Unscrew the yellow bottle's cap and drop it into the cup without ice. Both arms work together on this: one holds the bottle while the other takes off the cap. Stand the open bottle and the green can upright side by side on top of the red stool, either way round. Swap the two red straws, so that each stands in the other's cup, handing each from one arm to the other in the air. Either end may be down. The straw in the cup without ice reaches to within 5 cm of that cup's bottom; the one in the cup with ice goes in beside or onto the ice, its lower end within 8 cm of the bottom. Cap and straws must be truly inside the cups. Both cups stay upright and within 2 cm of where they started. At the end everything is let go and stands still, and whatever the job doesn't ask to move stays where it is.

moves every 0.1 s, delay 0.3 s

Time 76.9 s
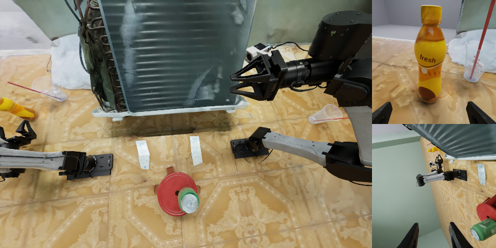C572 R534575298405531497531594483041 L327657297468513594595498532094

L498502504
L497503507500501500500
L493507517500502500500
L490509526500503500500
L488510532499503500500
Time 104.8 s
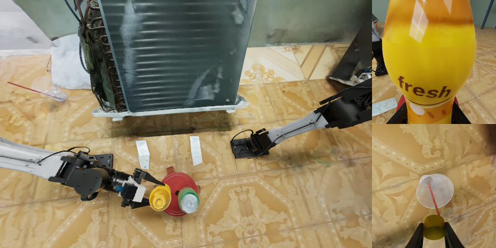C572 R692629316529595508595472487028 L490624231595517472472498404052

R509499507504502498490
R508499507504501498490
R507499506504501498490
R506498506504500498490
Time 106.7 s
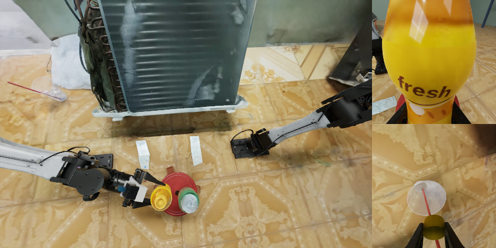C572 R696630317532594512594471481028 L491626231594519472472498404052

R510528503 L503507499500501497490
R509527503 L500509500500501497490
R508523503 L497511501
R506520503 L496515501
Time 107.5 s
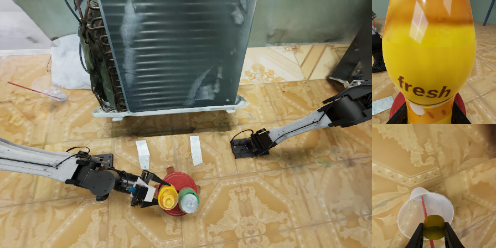C572 R700643319531594512594471481028 L495631230594519473473498404052

R499507499499500501513 L495510501501501500524
R498507499 L493522501503501506500
R498506499 L494527501503501509500
R499504498 L496522501503501508500
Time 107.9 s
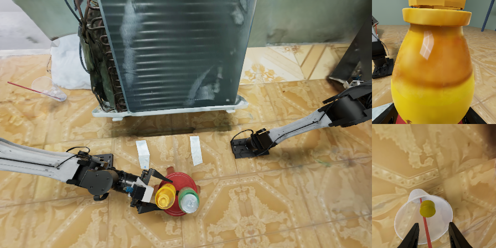C572 R701644319532594512594470481041 L495627230595512472472498404077

R500502499 L497518500502500507500
L497515500502500506500
L497510500501500505500
L497505501501500503500
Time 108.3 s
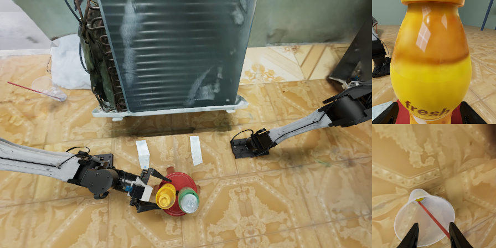C572 R700645319532594512594471481041 L494630230595513472472499404078

R499496498 L491498502501500503500
R498491498 L486493503501500504500
R496480497 L483491504502500506500
R494471497 L484494504502500508500
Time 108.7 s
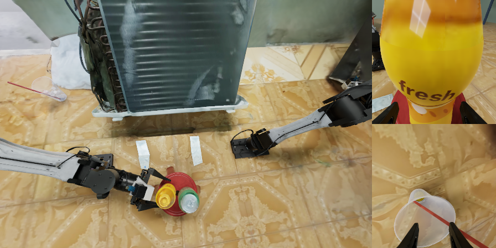C572 R700645319531594512594471481041 L493634230594520472472499404078

R495464498 L488496503503500509500
R494465497 L490496502502500508500
R493472496 L493496501502500506500
R492475496 L494495501502500505500
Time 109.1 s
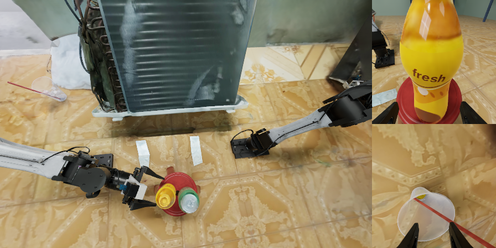C572 R700644318530595511594472481041 L488631232593523472472499404078

R492476497 L495492501501500504500
R494474497 L496489501
R495474497 L496487500500500501500
R495474497 L497488500500500502500
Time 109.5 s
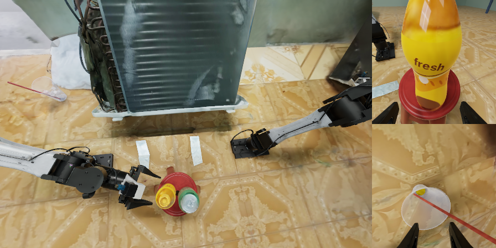C572 R699638318530595511594473481041 L485632233591532473472499404078

R495475497 L497487500
R496477498 L498487500
R496479498 L499488500500500500500
R497481498 L500488499
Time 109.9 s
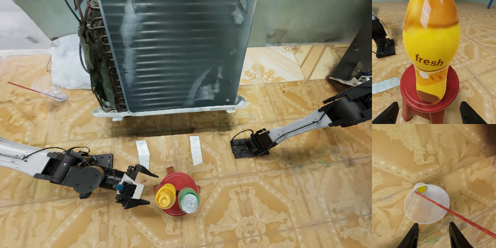C572 R698635318529595511595473481041 L483631233590535473472499404078

R497482498 L501487499
R498482498501500497500 L502487499
R498482498501500497500 L502487499
R499483499501500497500 L503486498499500497500
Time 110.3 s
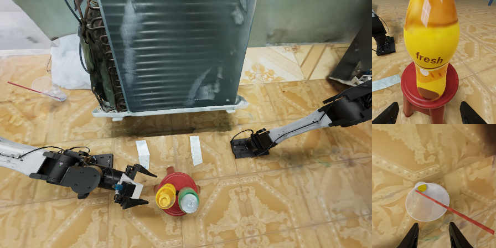C572 R697634318529595511595474482041 L482631234589538474472499404078

R498488499 L503487498499500497500
R498493499 L502492499
R499498499 L501497501
hold
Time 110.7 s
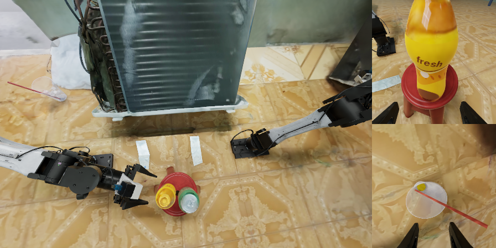C572 R697631318530595511594472481041 L482629234589537474472499404078

R501502500
R501502500
hold
R501502501
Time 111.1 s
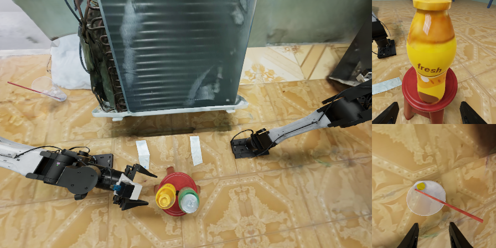C572 R697629317531594511594471481041 L482628234589536474472499404078

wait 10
R501502500
hold
hold
hold
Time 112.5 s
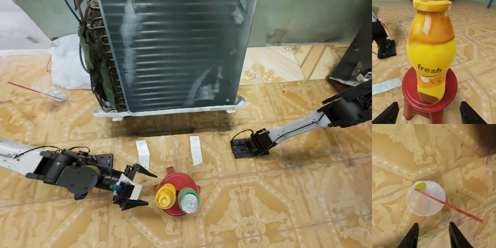C572 R697629317531594511594471481041 L482628234590536474472499404078

done
